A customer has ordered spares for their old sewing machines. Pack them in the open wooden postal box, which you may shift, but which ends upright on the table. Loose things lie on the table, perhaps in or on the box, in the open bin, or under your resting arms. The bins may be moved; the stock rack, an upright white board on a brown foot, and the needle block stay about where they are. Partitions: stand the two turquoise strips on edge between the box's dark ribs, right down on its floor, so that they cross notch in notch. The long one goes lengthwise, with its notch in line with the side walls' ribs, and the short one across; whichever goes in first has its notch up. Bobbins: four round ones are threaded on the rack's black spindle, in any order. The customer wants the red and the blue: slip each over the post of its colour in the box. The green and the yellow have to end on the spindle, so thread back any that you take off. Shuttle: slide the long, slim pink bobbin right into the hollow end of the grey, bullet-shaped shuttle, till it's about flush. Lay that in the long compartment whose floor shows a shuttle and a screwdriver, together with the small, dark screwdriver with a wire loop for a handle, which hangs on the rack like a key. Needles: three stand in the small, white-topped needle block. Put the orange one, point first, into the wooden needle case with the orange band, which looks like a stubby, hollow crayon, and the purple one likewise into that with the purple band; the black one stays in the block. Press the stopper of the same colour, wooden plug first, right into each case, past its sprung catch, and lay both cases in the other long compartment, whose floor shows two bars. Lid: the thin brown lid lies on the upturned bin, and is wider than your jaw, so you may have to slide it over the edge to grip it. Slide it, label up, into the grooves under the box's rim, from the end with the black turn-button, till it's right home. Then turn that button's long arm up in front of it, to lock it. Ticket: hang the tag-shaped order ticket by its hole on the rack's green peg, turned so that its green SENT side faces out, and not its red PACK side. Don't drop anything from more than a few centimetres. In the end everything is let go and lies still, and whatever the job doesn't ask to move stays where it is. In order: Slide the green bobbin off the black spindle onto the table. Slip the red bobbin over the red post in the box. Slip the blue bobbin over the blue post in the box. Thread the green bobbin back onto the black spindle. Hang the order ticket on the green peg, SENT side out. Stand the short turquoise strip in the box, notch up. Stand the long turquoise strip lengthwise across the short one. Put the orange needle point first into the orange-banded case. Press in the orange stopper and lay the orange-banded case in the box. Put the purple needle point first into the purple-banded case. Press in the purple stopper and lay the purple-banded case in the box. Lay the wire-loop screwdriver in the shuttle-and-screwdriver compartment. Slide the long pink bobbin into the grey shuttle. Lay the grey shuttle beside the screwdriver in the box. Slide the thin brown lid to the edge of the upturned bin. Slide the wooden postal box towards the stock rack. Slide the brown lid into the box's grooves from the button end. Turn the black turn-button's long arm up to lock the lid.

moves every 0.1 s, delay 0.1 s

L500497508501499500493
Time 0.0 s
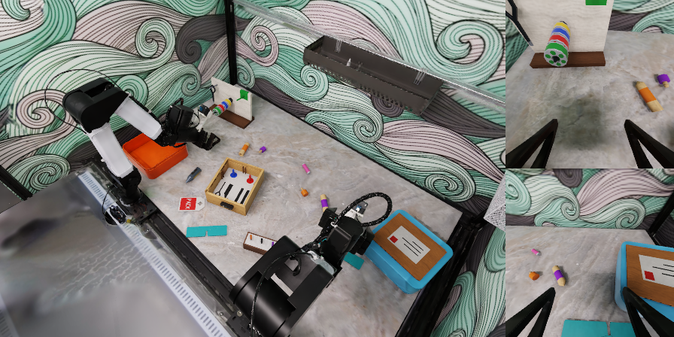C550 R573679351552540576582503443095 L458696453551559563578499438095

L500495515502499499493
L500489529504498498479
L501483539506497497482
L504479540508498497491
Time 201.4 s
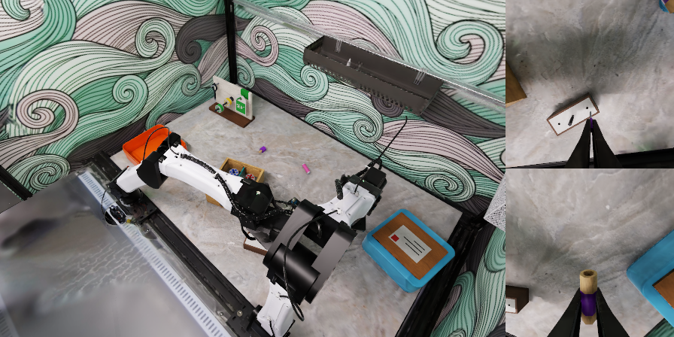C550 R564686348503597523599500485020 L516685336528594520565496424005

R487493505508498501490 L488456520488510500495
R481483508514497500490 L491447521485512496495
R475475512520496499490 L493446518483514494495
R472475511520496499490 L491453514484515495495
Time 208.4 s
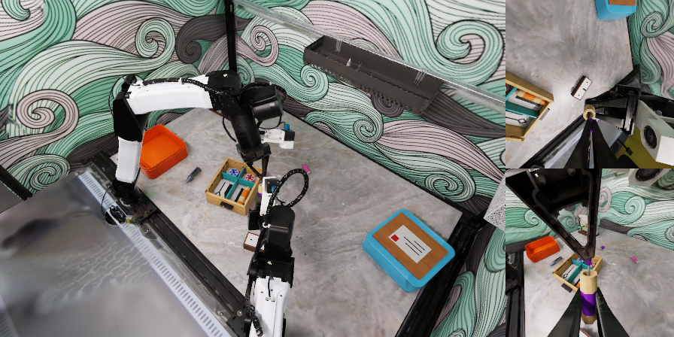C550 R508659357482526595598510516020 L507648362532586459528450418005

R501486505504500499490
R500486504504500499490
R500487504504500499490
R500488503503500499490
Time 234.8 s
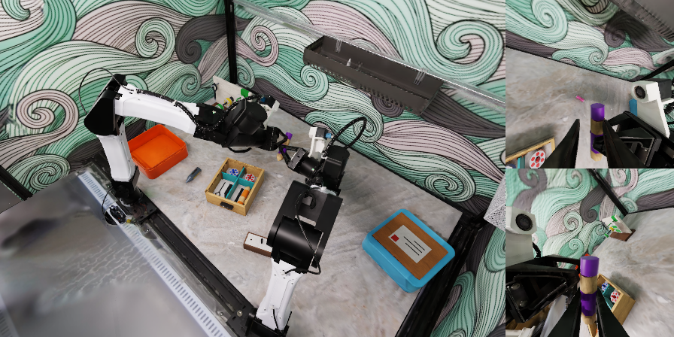C550 R525653398435507576554574540020 L522651403571551548568466436034

R488508493496494503490 L487471514500501491500
R483514493494492504490 L485463523500501486500
R485518493494492504490 L484450529501501480500
R487518494493493504490 L485443529501502477500
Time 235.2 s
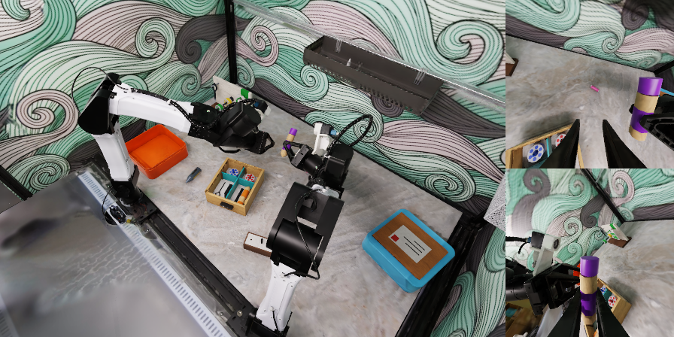C550 R526650397435505576555572542020 L510659409563560548573473437034

R485522494490495503490 L488443529504503477500
R485526495487497502490 L492445530506503476500
R485527495486499501490 L493448531508503476500
R490520495489501500490 L503446522507503476500
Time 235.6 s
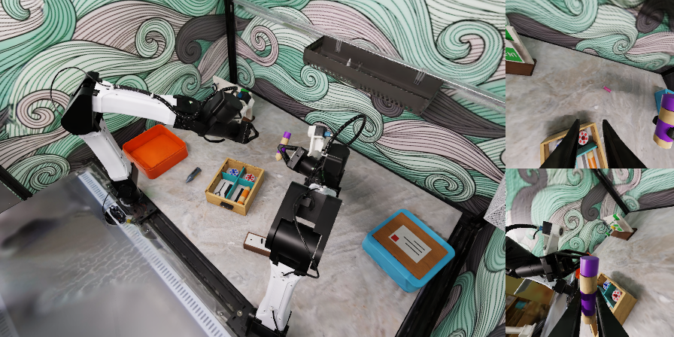C550 R521654396431509572552576540020 L500659417563561548574473439034

R492515495490503497490 L507444520509503475500
R493512494490505494490 L509443520511503475500
R491513494489506492490 L503447526512503476500
R491515494488506490490 L500447530513502476500
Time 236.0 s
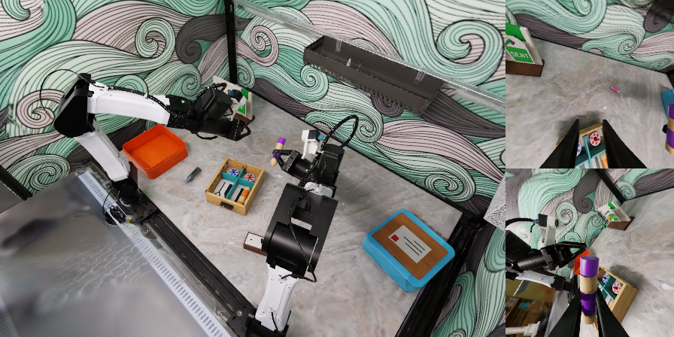C550 R517658395432519571555578531020 L493663424562561549574474438034

R490518494487507489490 L498446533514502475500
R490520493485507488490 L497447534516503475500
R489519493485507487490 L496447537517503476500
R495513495489506490490 L505442527516503476500
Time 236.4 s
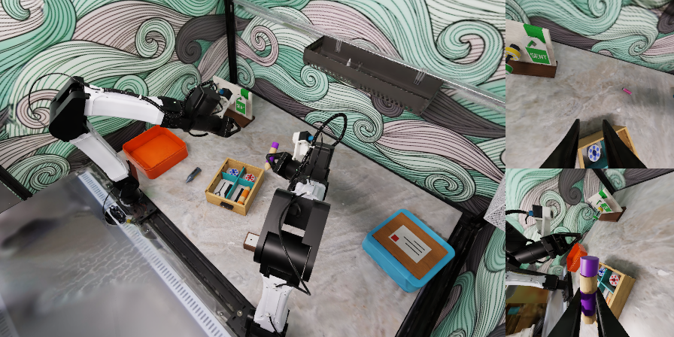C550 R512663393438535570563575519020 L484667433561560551575475439034

R496511496490506489490 L506440528518504476495
R496510497490507488490 L503440531519504477495
R492509497489507486490 L496444538521503478500
R495503498493505489490 L502442532520503478500
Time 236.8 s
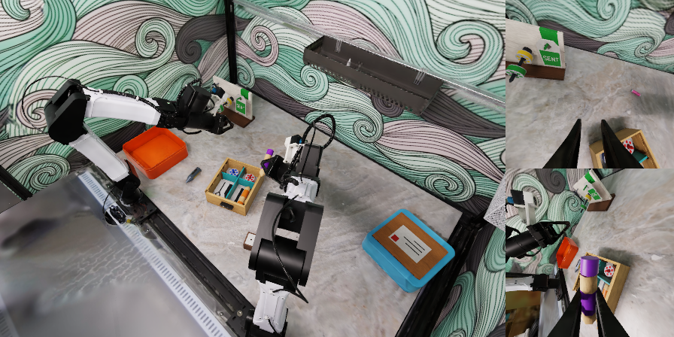C550 R508667391444548568571570508020 L477670441561559554576476439030

R498503498492506489490 L504441530521504478500
R498505498491507489490 L502441533523504479500
R494506497489507487490 L495444540524503479500
R495502498492505490490 L500442534523503480500
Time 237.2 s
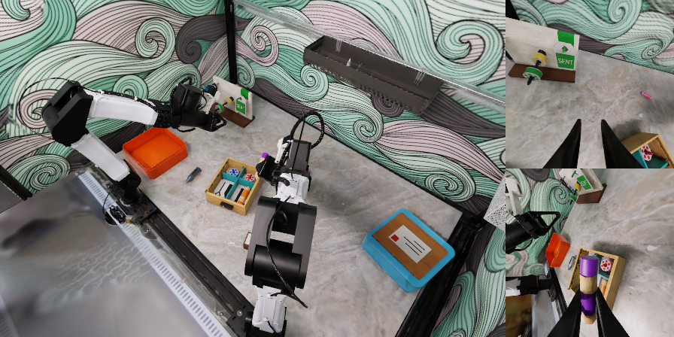C550 R505670389452560564577563499020 L470673448561556556576477439030

R497503497491506490490 L502442534524504481500
R498505496490507489490 L500444536525505482500
R495506496488508488490 L494449542526504484500
R495504497491506491490 L497449536525503485500
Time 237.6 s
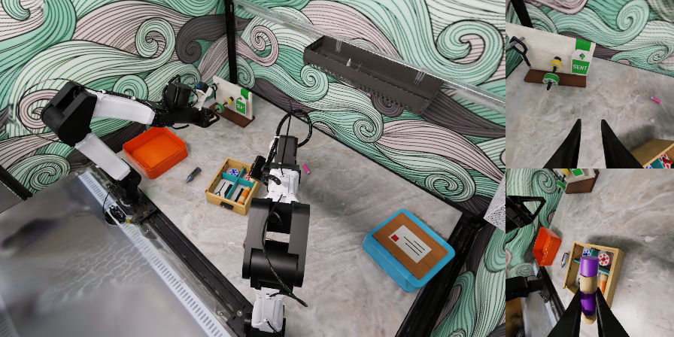C550 R501673388460570559583555491020 L463674456562552559577478440030

R497505496490507491490 L500447535526504485500
R498509495489508490490 L497445538528504485500
R496510495487509489490 L491448545529503486500
R496510496489507491490 L494447538528503487500
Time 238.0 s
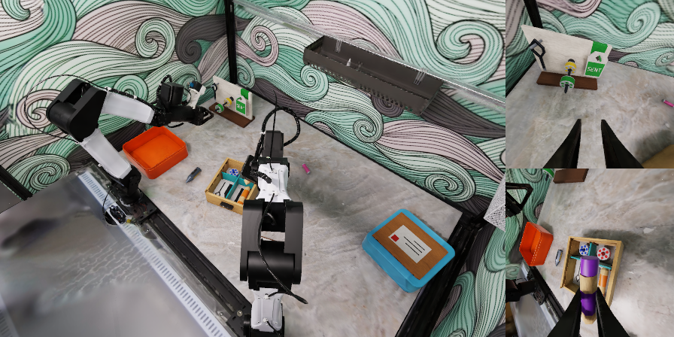C550 R497673387468578554587546485020 L456677464561550561577479440030

R498514496488507491490 L497446538530504488500
R499519494486508490490 L495446540533504489500
R496520494485509488490 L489450547534502490500
R496516494487507491490 L492448539532502491500
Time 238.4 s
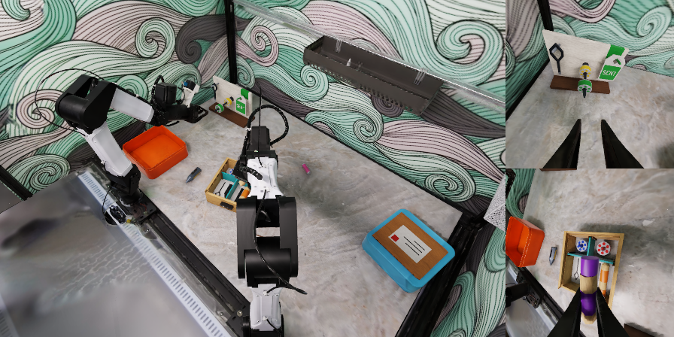C550 R494675386475584548590539479020 L451680471561546564577481440030

R498515494488508491490 L495449538534502492500
R498515494487508490490 L496451540536502493500
R496516495486508489490 L491459546536501494500
R493516495487507490490 L495464549534500494500
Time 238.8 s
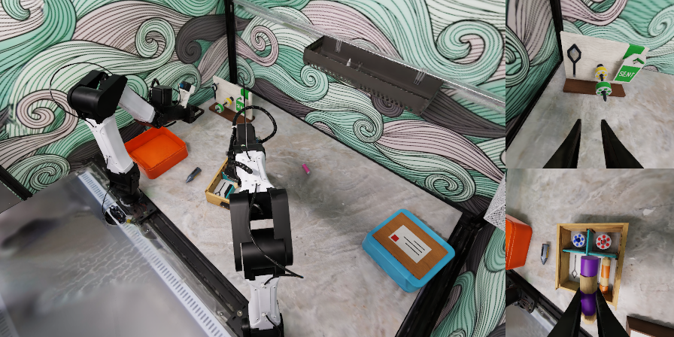C550 R490677385483590541591529472020 L446686479560542568579485440030

R495516494488507491490 L504460551533501494500
R502513494491507493490 L511447547534502493500
R506510496493506494490 L511434539533503493500
R508508497495505495490 L509428530532502493500
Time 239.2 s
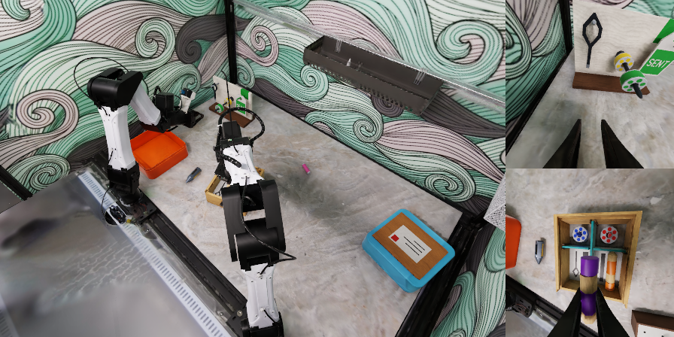C550 R486680384489594533592522468020 L444696486558542570580488441030

R507507498496504496490 L508430526530502493500
R506507498497503497490 L507432524529502493500
R505511498497503497490 L514438532528502493500
R504512499497503497490 L520443537527502492500
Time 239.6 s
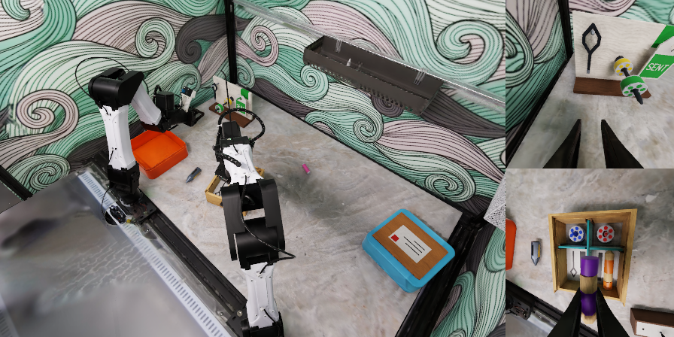C550 R487681384492594532592520465020 L444693489559538572579491440030

R502512499498502497490 L523452538524502493500
R501509499 L518460527521502494500
R501510500 L516461523519501494500
R502512500 L514459524520500494500
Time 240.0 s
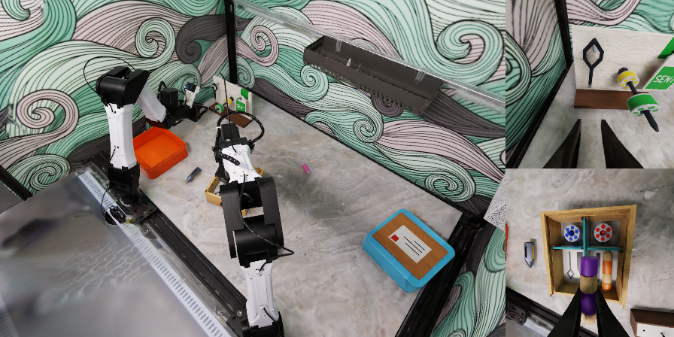C550 R487682384494595531592518464020 L448694495560535572578493438030

R502514500 L513458525520500494500
R502517499 L511457522520500494500
R502519498 L508455518519500494500
R502519498 L507454516519499494500
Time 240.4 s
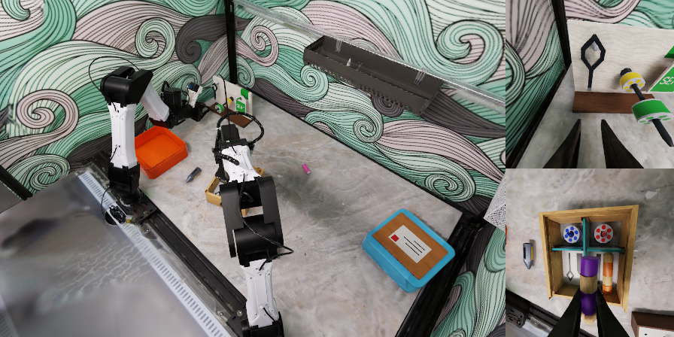C550 R487684384494595531592518464020 L450695497560535572578493438030

R502518498 L507454516519499494500
R502517499 L507454515519500494500
R502516499 L506454515519500493500
R502513499 L505456514519500494500
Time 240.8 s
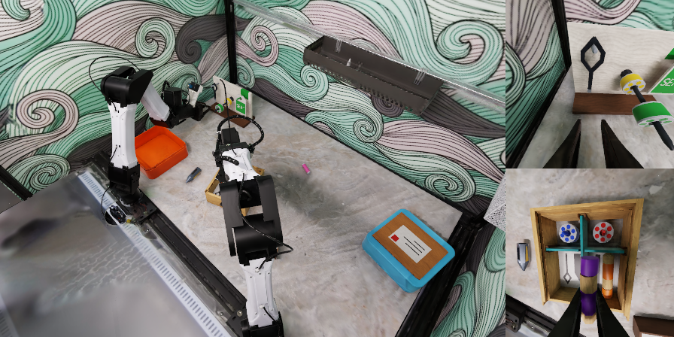C550 R487687384494595531592517464020 L450694498560534572578494438030

R502511498 L504461511517500494500
R502509498 L503468508514500495500
R502509497 L502474506511500496500
R502509497 L502479504509500497500
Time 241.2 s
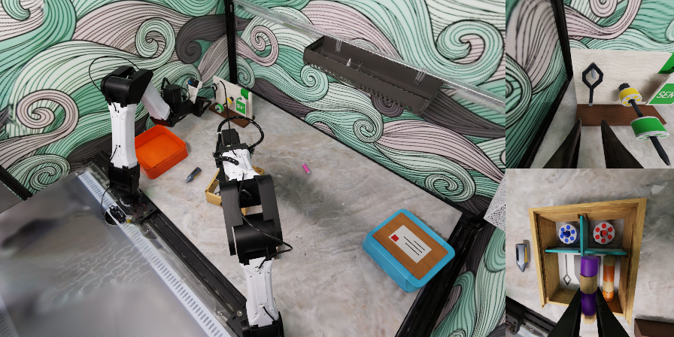C550 R487688384494595531592518464020 L451687501561525575578497437030

R502508497 L501484503507500497500
R501505499 L501488502505500498500
R501502500 L500493501503500499500
L500497500
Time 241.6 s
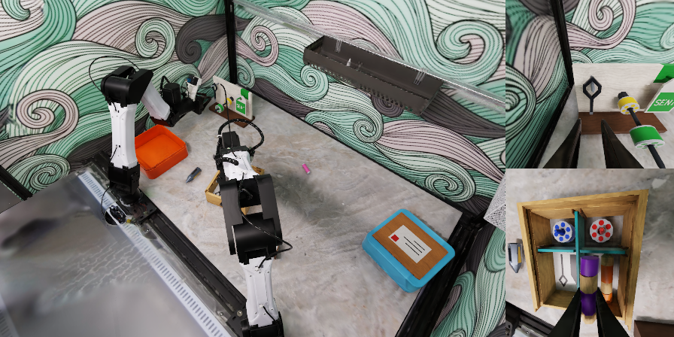C550 R487690384495595530592517463020 L452684502561520576578500437030

hold
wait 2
R500502500 L504502504
R500503500 L507503509
R501505500499500500490 L510504512
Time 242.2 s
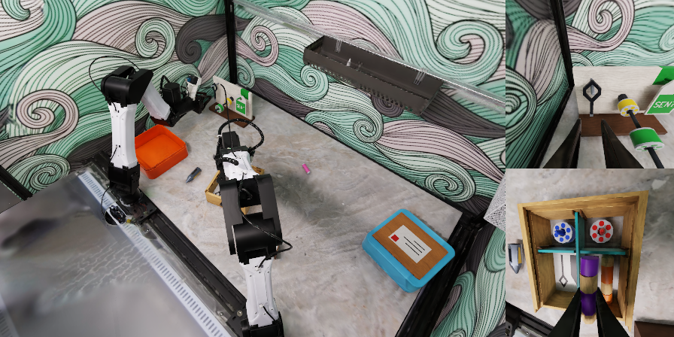C550 R487690384495595531592517463020 L453681503562517577578501437030

R501506500 L511512513497499500500
R501508500498500500490 L509519510495499501500
R501509500498500500490 L507521509494499501500
R501507500 L503519506494499502500
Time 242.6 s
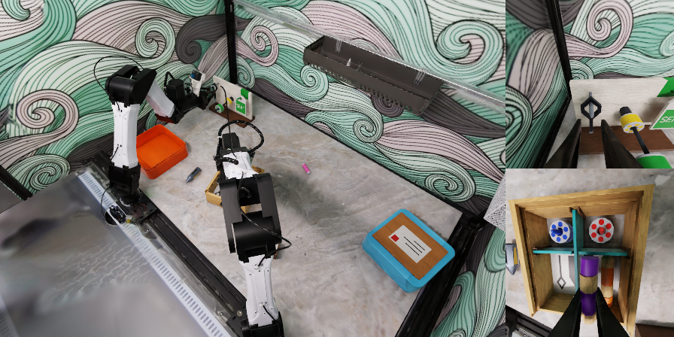C550 R487692384495596529592516463020 L456680507562514577578502437030

R501506501498500500490 L502518506494499502500
R501506501 L503518505494499502500
R500507501498500500490 L504519505494499501500
R500507501 L502519503494499501500
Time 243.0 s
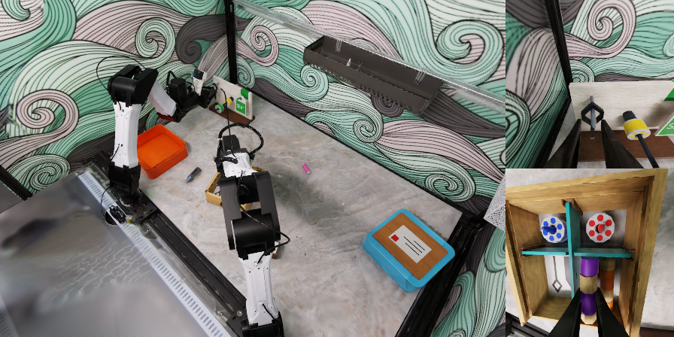C550 R487695383496596526592514463020 L458680510562514577578502437030

R500506502499500500490 L500519501494499502500
R500504502 L499518500494499502500
R500502502 L499517500495499502500
L499516500495499501500
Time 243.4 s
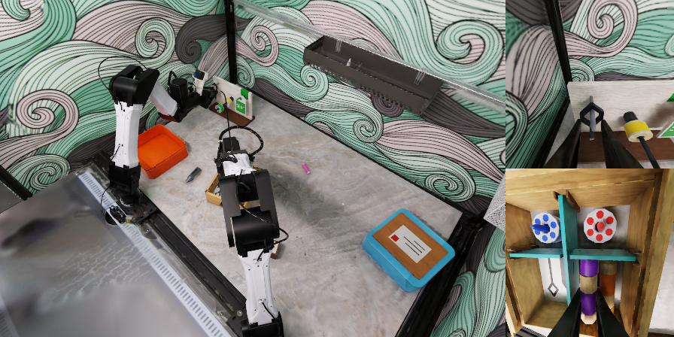C550 R487697383496597525592514463020 L458681510562515577578501438030

L499516500495500501500
L499514500495500501500
L500510500497500501500
L500504500
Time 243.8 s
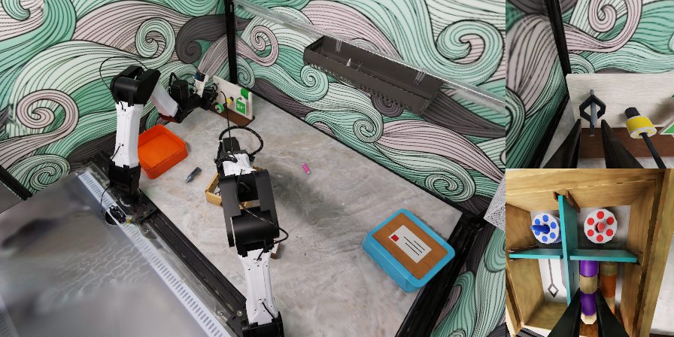C550 R487698384496597526592514463020 L458685509561519577578500438030

hold
hold
hold
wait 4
R500499501500500500514 L500499500500500500470
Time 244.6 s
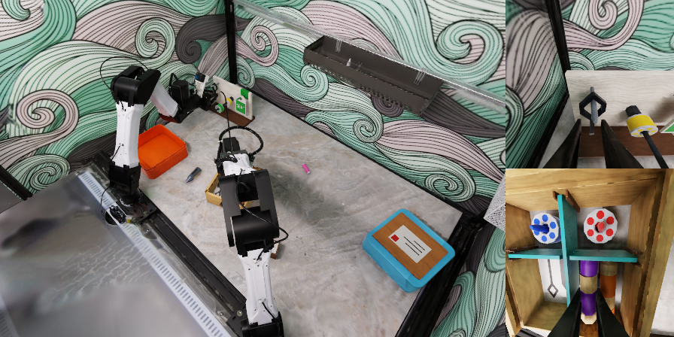C550 R487698384496597525592514463020 L458685510561519577578500438030

R500499501500500500507 L500499500500500500470
L500499500500500500489
R498499501
hold
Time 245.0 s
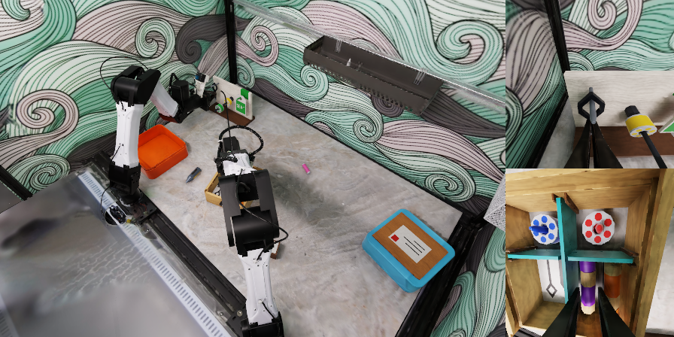C550 R488697384497597525592513462027 L458685509562519577578500437005

hold
hold
R500493498499500500500
R500486496
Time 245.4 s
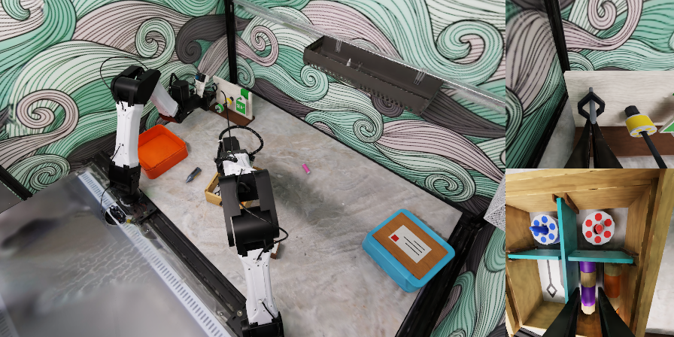C550 R488697384497597525592513462027 L458685509562519577578500437005

R501480496
R501477495
R501475495
R501475494
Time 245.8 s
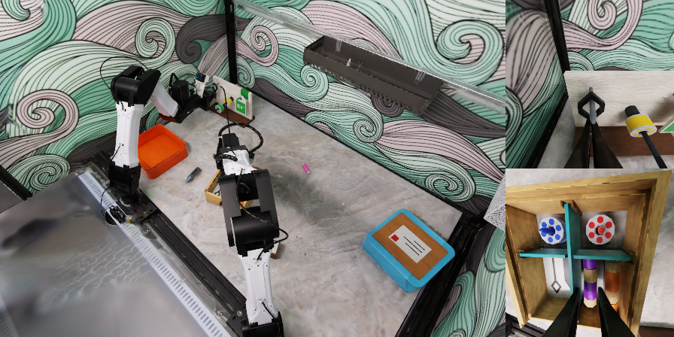C550 R487694384496597524592513462027 L458685509562519577578500437005

R501476494
R501479494
R501479496
R501478497
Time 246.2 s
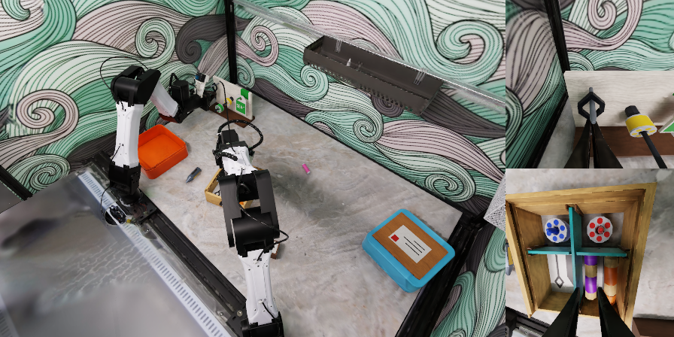C550 R487691384497597523592512462027 L458685509562519577578500437005

R501477497
R501476497
R501479496
R501481496
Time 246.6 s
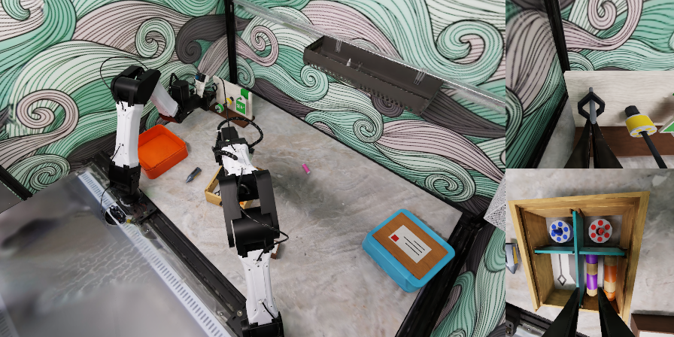C550 R487689384497597523592512462027 L458685509562519577578500437005

R501484496
R501485496
R501485496
R501485497
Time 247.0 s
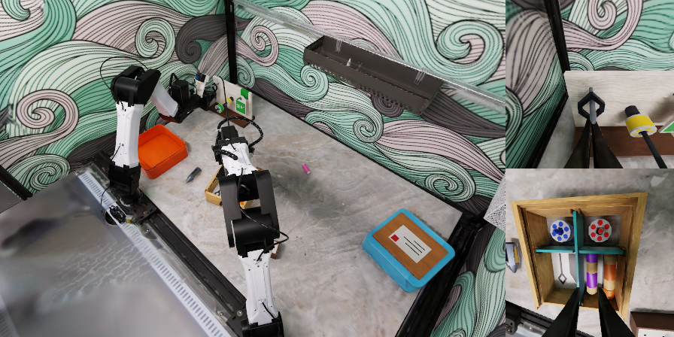C550 R487688384497597523592512462027 L458685509562519577578500437005

R501486497
R501492498
R500499498
R500503499
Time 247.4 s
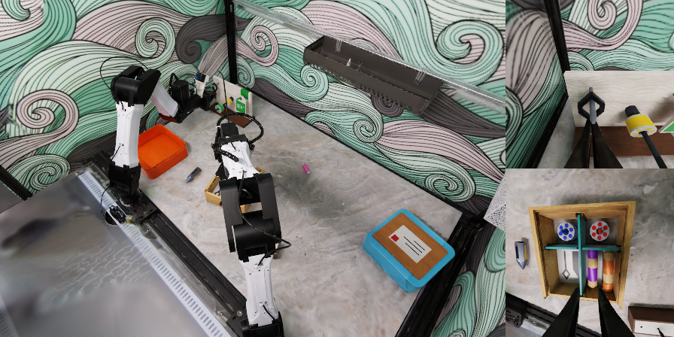C550 R487684383496597525592513462027 L458685509562519577578500437005

R500503500
R501503500
R501503500
R501503500
R500503500
R500503500
R500503500
R501502500
R501492500 L497496498
R501482501500500501500 L495493497
R510478506502496500500 L490491489
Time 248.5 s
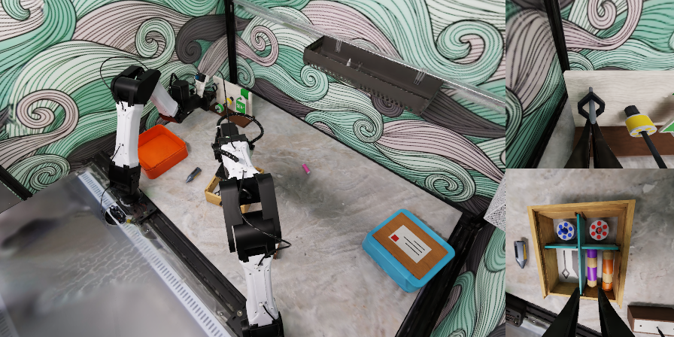C550 R487683383496597525592513462027 L458685509562520576578499437005

R518479510505493500500 L485488481
R531487512506489499500 L481487476
R538490515507486498500 L482486477
R539490519509483498500 L484486479504501499496
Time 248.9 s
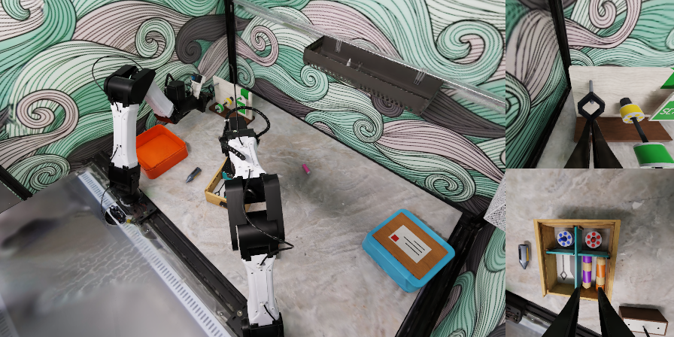C550 R496680387496596527594513468027 L453684503560523577579498439005

R524491515509486499500 L490487485504502499496
R522492517509485499506 L489485481504502499496
R525493518509484499506 L486482476504503499496
R532494520510482499500 L481481469503503500496
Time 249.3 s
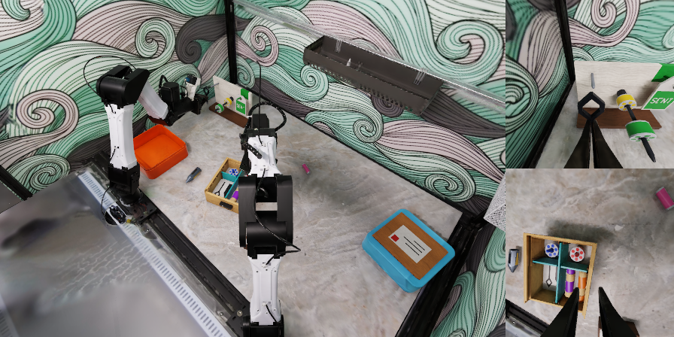C550 R506679390494595532597512480031 L449683497560524577579497439005

R528495518509486499500 L486482476503503500496
R528496521509485498500 L494490474499502502496
R527497523509483498500 L500500469495502505496
R532498526510481498500 L501507461490501507496
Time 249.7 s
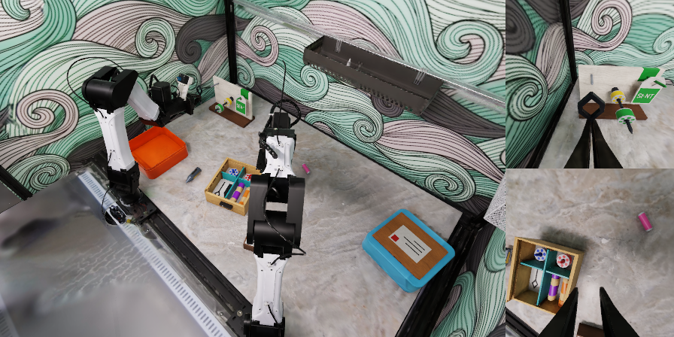C550 R517678394493593537599511492031 L444678490559525577580496440005

R526499521509485499500 L501507470492500507496
R528502521509485499500 L504508470491499508496
R527504522509484499500 L504512469489498509496
R532505526510482498500 L505514462487498511496
